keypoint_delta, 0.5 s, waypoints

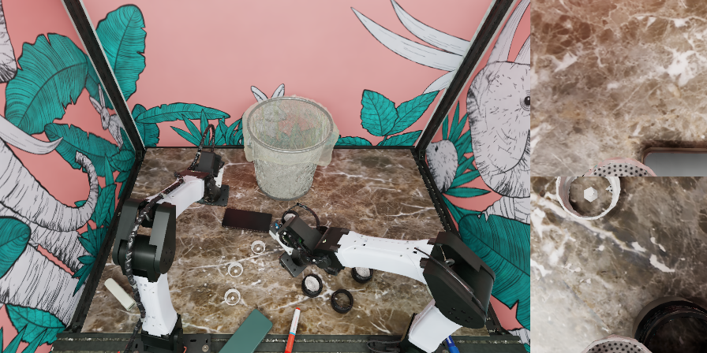R 69 823 371, -30 90 31, 73 1 68, 43. L -158 815 582, 7 90 43, 99 -2 -12, 42. Camera 890, 0 77 64, 100 0 0

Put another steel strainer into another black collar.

R631482526602500573549499485 L620489396466504495551502490
